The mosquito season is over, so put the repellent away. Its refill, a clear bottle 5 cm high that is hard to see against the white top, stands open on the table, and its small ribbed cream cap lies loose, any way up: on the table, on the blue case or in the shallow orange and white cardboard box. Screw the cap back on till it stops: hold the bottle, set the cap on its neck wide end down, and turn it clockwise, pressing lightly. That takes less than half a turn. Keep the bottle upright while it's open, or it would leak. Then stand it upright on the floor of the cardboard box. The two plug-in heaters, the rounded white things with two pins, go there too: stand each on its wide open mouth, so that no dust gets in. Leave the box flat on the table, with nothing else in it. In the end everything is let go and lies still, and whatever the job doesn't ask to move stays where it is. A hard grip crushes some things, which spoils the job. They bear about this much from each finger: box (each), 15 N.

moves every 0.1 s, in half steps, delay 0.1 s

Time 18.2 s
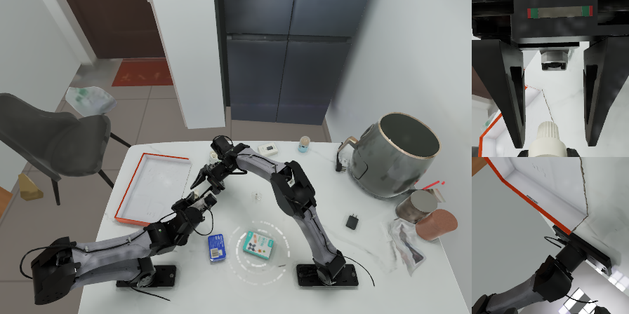C556 R457717355423543453561569463051 L457713351510539592559572463024

hold
hold
hold
R500502500500500500460
R500502500500500500460
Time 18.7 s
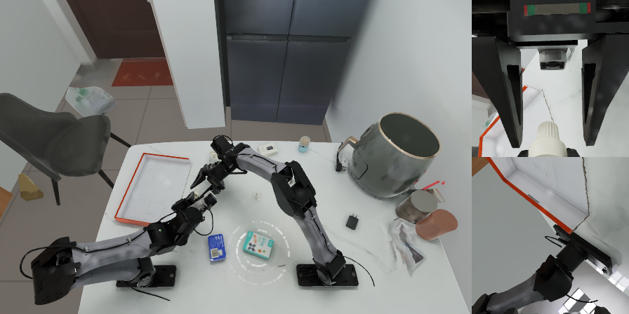C556 R457717355423543453561570463041 L457713351510539592559572463024

R500502500500500500469
R502504500500500500485 L496496502
R502504500498500500485 L496496502
R502504498498500500485 L496496502
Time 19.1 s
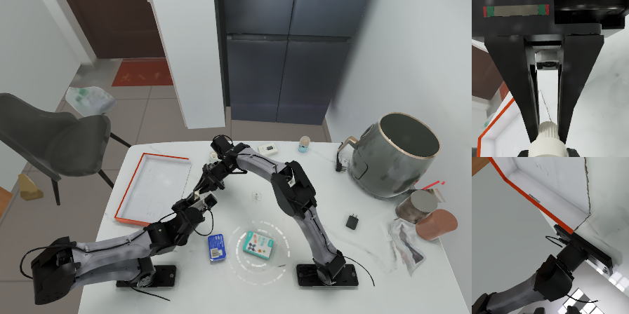C556 R456717355423542453561570463016 L457713351511539591558572462024

R502504498 L498496502
R500504498 L498496502
L496496502
L496496502
L498496502
L498496502
hold
L500496500
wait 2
